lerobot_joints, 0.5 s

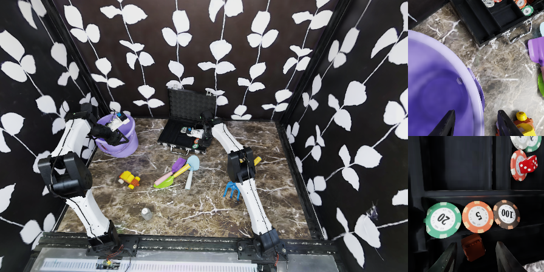R joints 24 150 141 -58 -6 -54, 536 -50 39, 30 25 -92, 94 -24 24, 47. L joints 15 111 103 -65 30 56, 437 343 175, 37 -42 -82, -70 -71 5, 51. Camera -124 -55 875, 64 0 -77, 2 -100 2
{"right_j1.pos": 23.9, "right_j2.pos": 150.3, "right_j3.pos": 140.8, "right_j4.pos": -57.9, "right_j5.pos": -6.3, "right_j6.pos": -53.8, "right_grip.pos": 50, "left_j1.pos": 15.4, "left_j2.pos": 111.3, "left_j3.pos": 103.2, "left_j4.pos": -65.4, "left_j5.pos": 30.4, "left_j6.pos": 55.7, "left_grip.pos": 54}

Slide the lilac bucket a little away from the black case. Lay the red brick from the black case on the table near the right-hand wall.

{"right_j1.pos": 23.7, "right_j2.pos": 154.3, "right_j3.pos": 145.2, "right_j4.pos": -60.0, "right_j5.pos": -7.4, "right_j6.pos": -53.3, "right_grip.pos": 39, "left_j1.pos": 14.9, "left_j2.pos": 110.6, "left_j3.pos": 100.3, "left_j4.pos": -61.2, "left_j5.pos": 30.4, "left_j6.pos": 55.1, "left_grip.pos": 33}
